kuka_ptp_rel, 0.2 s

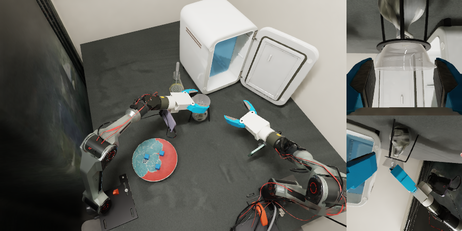R joints -27 69 -13 -60 -36 -21, 361 -255 149, 85 44 -30, -51 82 -26, 103. L joints 37 109 -88 -59 31 29, 425 -95 151, 37 -78 -51, 91 42 2, 88. Camera -173 50 962, 54 -1 -84, -4 -100 -2

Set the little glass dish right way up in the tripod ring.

R: GRIP(104.3)
L: PTP_REL {A1 -0.01, A2 -0.05, A3 -0.23, A4 0.41, A5 0.14, A6 -0.49}
L: GRIP(77.4)
